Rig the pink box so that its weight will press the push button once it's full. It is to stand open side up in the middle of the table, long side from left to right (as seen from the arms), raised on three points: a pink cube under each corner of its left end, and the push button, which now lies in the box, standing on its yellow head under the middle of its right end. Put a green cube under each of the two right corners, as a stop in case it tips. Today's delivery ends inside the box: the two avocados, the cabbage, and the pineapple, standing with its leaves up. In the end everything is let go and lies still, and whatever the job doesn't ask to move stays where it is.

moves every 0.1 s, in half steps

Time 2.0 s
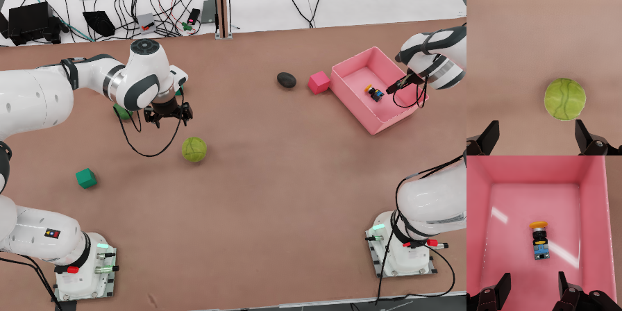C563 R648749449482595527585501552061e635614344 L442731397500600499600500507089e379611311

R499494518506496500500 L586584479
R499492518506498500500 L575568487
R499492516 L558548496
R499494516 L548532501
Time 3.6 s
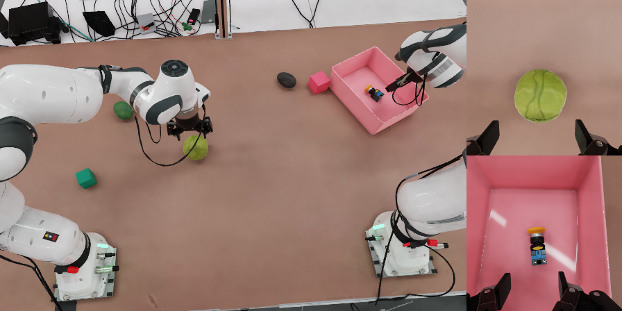C563 R648748451482594529585500553061e634615344 L458746393500600499600500508089e385615324

hold
hold
L497526510
L499554518
L501586518
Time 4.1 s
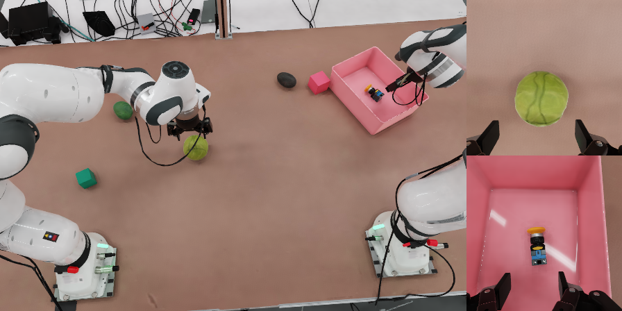C563 R648748451482594529585500553061e634615344 L457749394499600500600501507089e385616327

L503610516
L505606508
L506592504
L506562502
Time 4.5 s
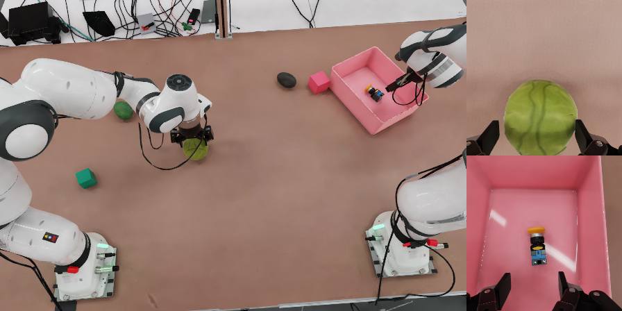C563 R648748451482594529585500553061e634615344 L457762395499600499600501507089e388621336

L506536504
L502514506
L500504504
L500504502
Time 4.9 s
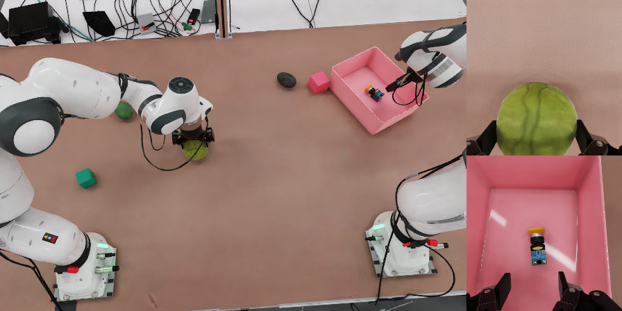C563 R648748451482594529585500553061e634615344 L457766395499600499600501508089e389623339

hold
L500502502502498498460
L500502502502498498460
L500504502502498500460
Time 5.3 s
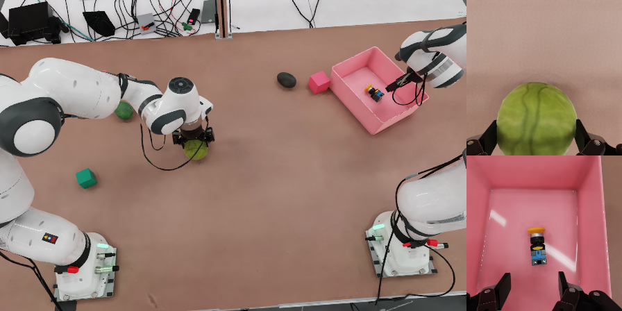C563 R648748451482594529585500553061e634615344 L458766396500600499600500508086e389623339

L496504500502500500460
L496504498502500500460
L496504498500500500460
L496504498
L496504498
L496504498
L496504498
L496504498
L496504498
L496504498
L496504498
L496504498
L496504498
L496484498
L496464498
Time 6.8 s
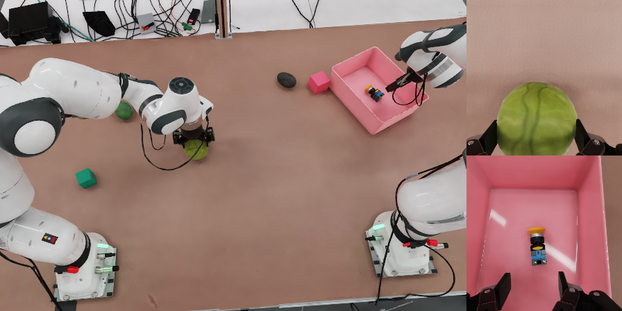C563 R648748451482594529585500553061e634615344 L458766396500600500600500508086e389623339

L478432493
L461402487
L413396474
L370400462
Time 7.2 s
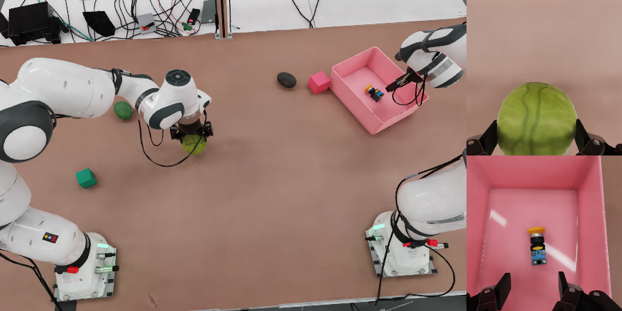C563 R648748451482594529585500553061e634615344 L455758398500600500600500509085e387620333

L339434450
L325464441
L349502442
L379528450
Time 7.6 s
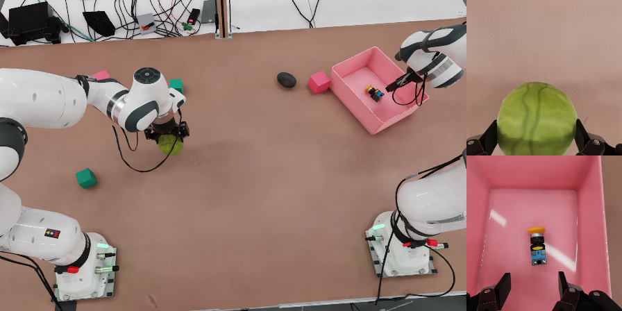C563 R648748451482594529585500553061e634615344 L434754393498600500600502508085e381614321

L422542461
L452548471
L473540480
L485536487
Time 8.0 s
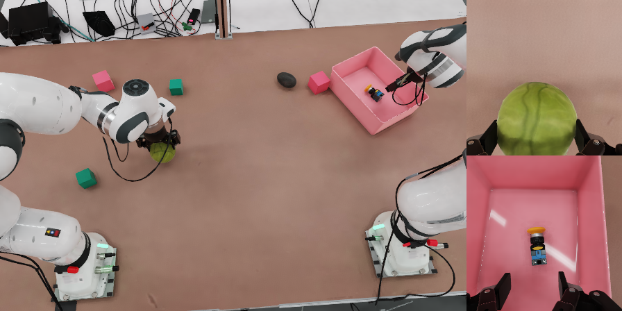C563 R648748451482594529585500553061e634615344 L428760390499600500600501509085e380613320

L488532493
L486528497
L486518497
L486510497
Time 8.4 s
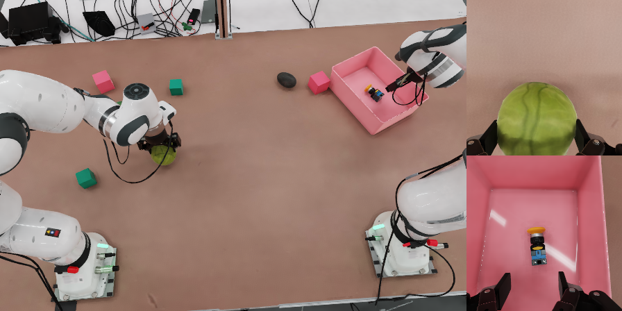C563 R648748451482594529585500553061e634615344 L428764389500600499600500508085e380614324

L486504497
L486500499
L486498499
L486498497
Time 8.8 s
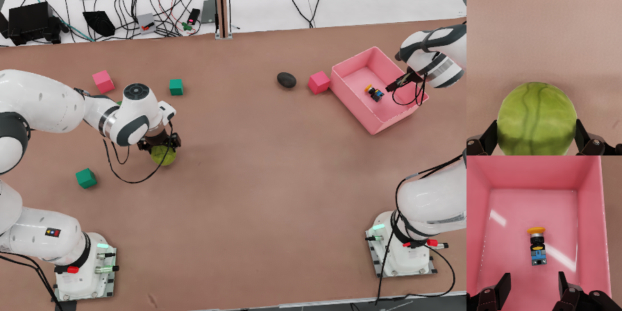C563 R648748451482594529585500553061e634615344 L428765390500600499600500509085e380614324

L488498497
L492498495
L496496496
L498494496
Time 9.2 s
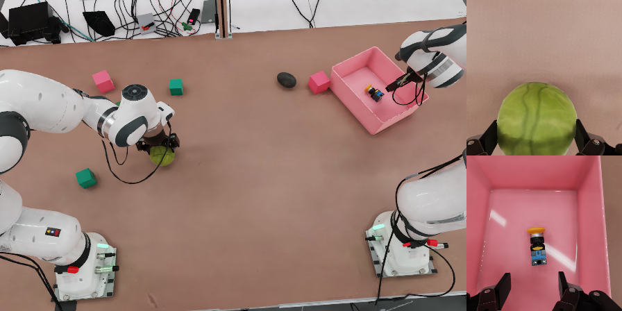C563 R648748451482594529585500553061e634615344 L426765389500600499600500509085e380614325

L500494498
L498494500
L498494500
L496494500
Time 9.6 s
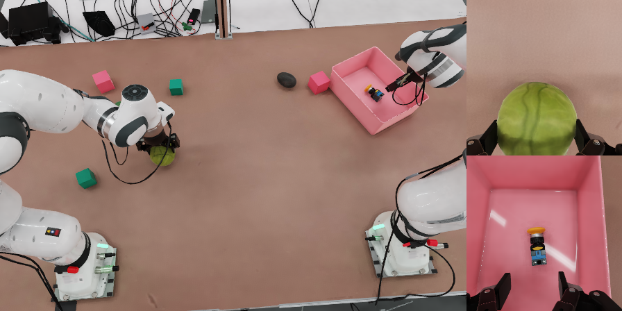C563 R648748451482594529585500553061e634615344 L427765389500600499600500508085e380614324

L498494500
L498496498
hold
hold
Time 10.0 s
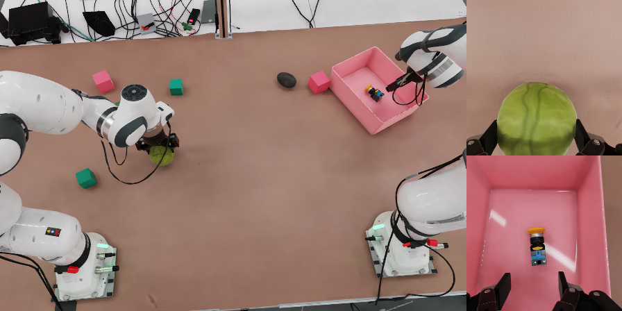C563 R648748451482594529585500553061e634615344 L426764389500600500600500508085e380614323

hold
hold
hold
L502502500500500500514
hold
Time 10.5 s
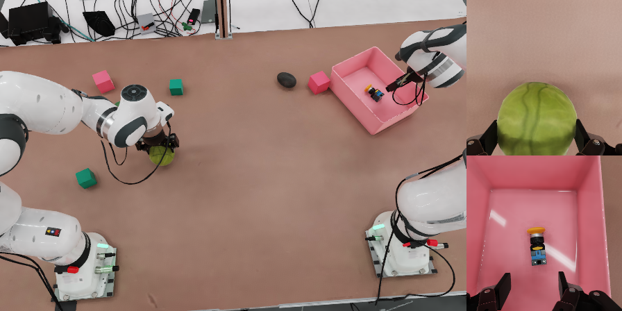C563 R648748451482594529585500553061e634615344 L426764389500600500600500508086e380614323

hold
hold
hold
hold
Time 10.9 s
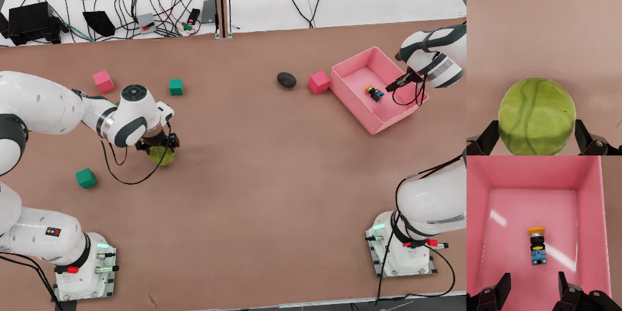C563 R648748451482594529585500553061e634615344 L426764389500600500600500508089e380614323

hold
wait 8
L502474500500498500492
L502446502500498500492
L504416534502500500492
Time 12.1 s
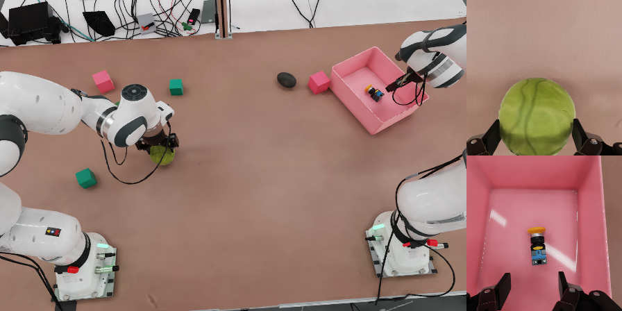C563 R648748451482594529585500553061e634615344 L426763390499600501600501508082e379614322

L508388569506500498500
L513398615510500499500
L515422647510500497500
L515462669510500499500
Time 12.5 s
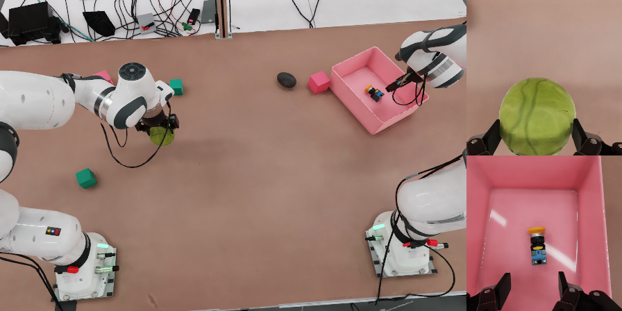C563 R648748451482594529585500553061e634615344 L428748404499600509600500507082e378613319

L512496683510502501500
L518528690508500501500
L524546694506498498500
L528552694508498499500
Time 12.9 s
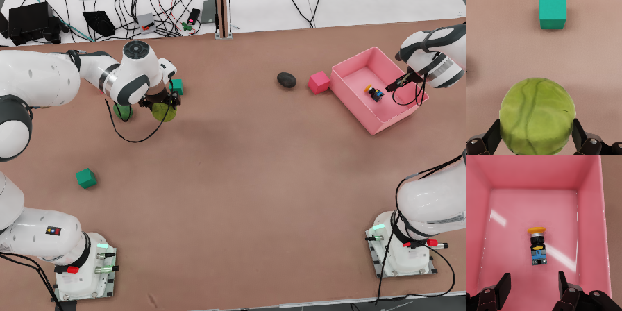C563 R648748451482594529585500553061e634615344 L429747429498599516600501505082e379618333

L529550696510498499500
L530544684510498499500
L529538670510498499500
L525532646510498501500
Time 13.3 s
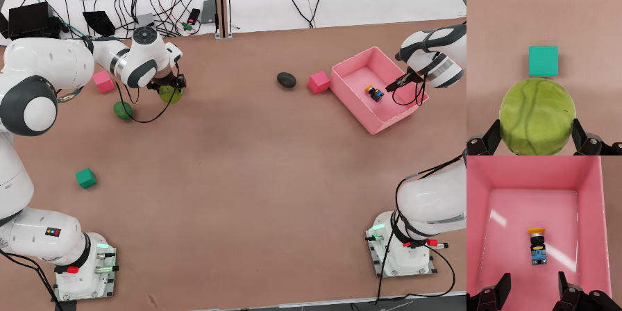C563 R648748451482594529585500553061e634615344 L432752453499598522600500504082e381628349

L520528626508498501500
L514522599506498502500
L509518579
L503516554
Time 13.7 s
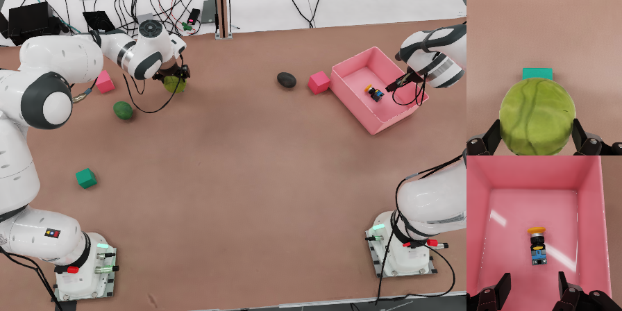C563 R648748451482594529585500553061e634615344 L434753466500597526600499504082e383635357

L500516536
L496516524
L495516516
L495514514
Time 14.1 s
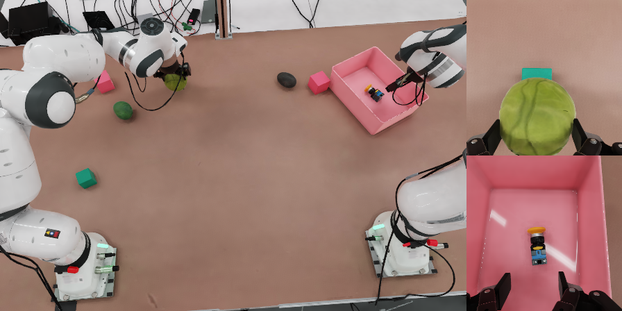C563 R648748451482594529585500553061e634615344 L434754468499597526600499505082e383637358

L495514512
L497514510
L498512506
L498512502
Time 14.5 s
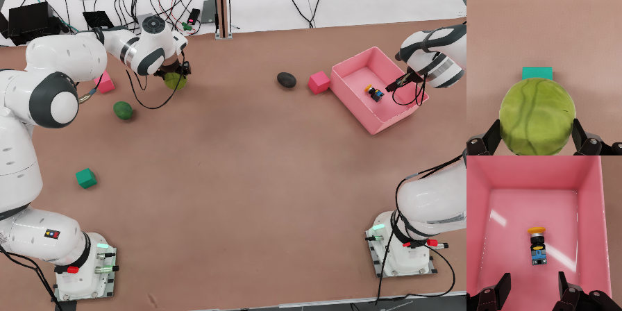C563 R648748451482594529585500553061e634615344 L434754470498597526600500505082e384638359

L498512498
L498512496
L498510494
L498510494
L497494486
L495478480
L481468449
L469458420
L448462380
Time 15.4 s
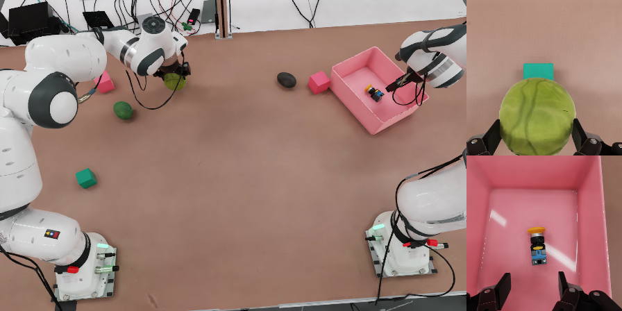C563 R648748451482594529585500553061e634615344 L433754467498597525600501505082e384637358

L432466349
L426484343
L424502343
L438522370
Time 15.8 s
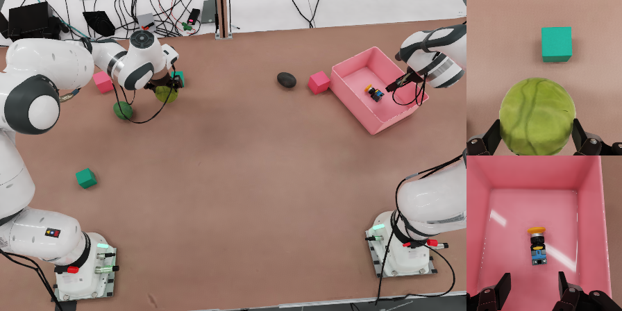C563 R648748451482594529585500553061e634615344 L426754453497597524600502503082e381628350

L453538397504496496500
L469538428504496496500
L481534451504496496500
L490524465504496496500
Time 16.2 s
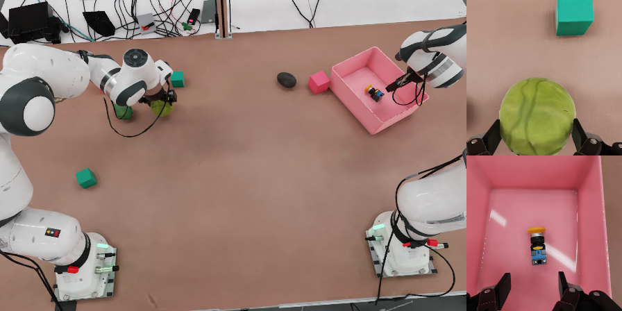C563 R648748451482594529585500553061e634615344 L420763443497597524600502503082e379626347

L497518478504496496500
L501514480504496496500
L503512482502496496500
L501512480502496494500
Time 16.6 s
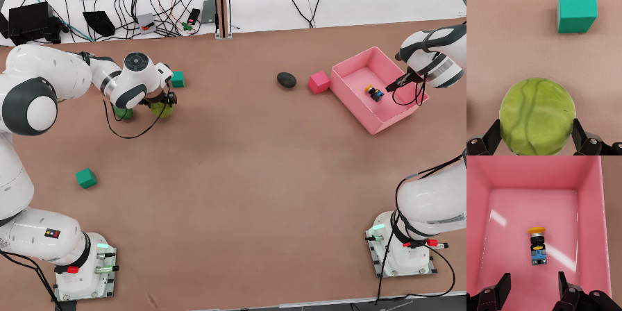C563 R648748451482594529585500553061e634615344 L420765443497597525600503503082e380627348

L501510480502496494500
L501510480500496494500
L501510478500496496500
L501510478500496496500
L501510478500496496500
L501510478500496496500
L501510478500496496500
L499510486500496496507
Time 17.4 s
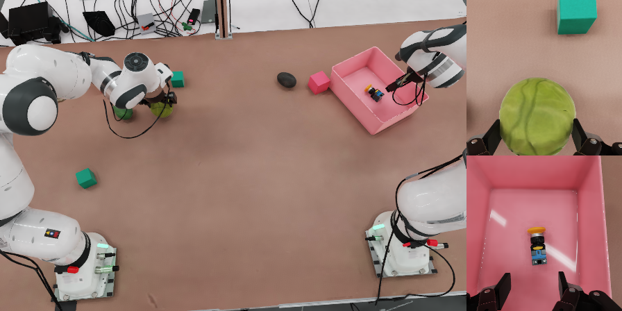C563 R648748451482594529585500553061e634615344 L420765443497597526600502503082e380627348

L498510494500496494507
L498510494500496494507
L500506496500496494500
L502472496502496494500
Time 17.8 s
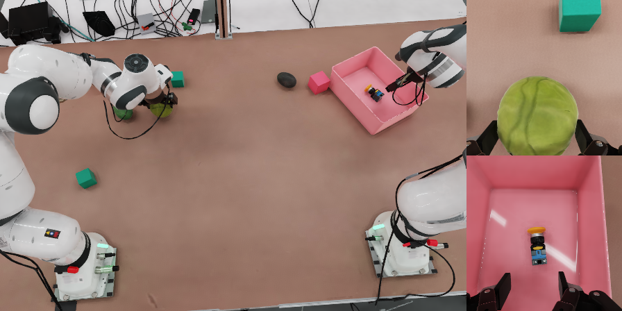C563 R648748451482594529585500553061e634615344 L420766443497597525600502503089e380628349

L502442496502496496500
L511406521
L517376541
L533396578
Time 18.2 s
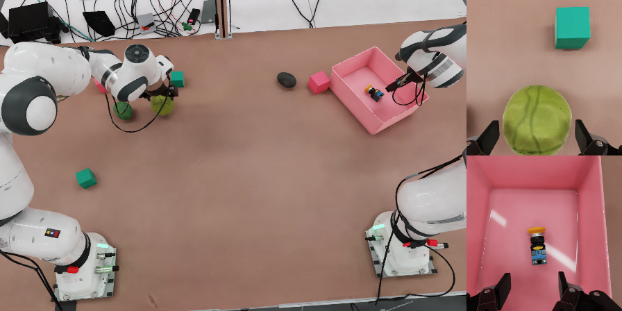C563 R648748451482594529585500553061e634615344 L422758449496596527600503504089e380627349

L543432609498498494500
L551480617496498494492
L558522620495500492492
L559544608495500490492
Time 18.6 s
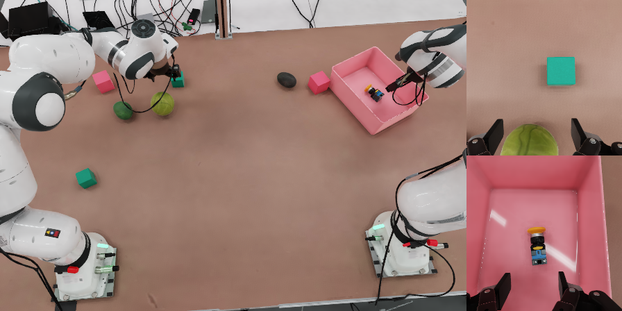C563 R648748451482594529585500553061e634615344 L425751466495596528600504505081e381633354

L558546594495500490500
L550530571495500490500
L541512555495498492500
L530494532497498492500
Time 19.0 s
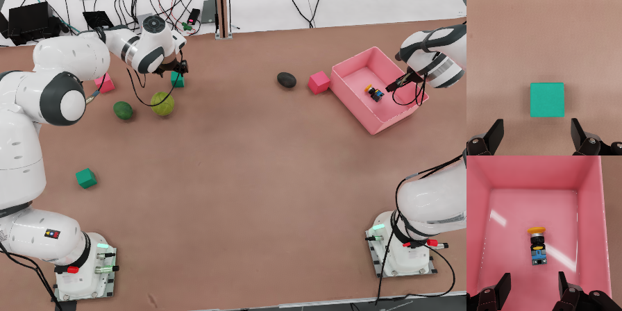C563 R648748451482594529585500553061e634615344 L430759478496596527600503504081e384645364

L523484514497498492500
L518482501497500492500
L514482493497500492500
L515482491497500492500
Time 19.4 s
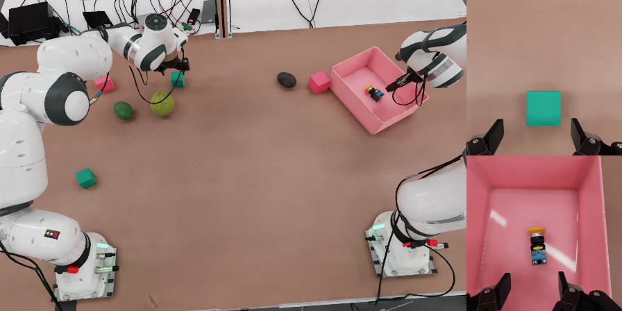C563 R648748451482594529585500553061e634615344 L431759480496596527600503505081e385647365

L515484489497500492500
L511484491496500494500
L507486490
L503488490
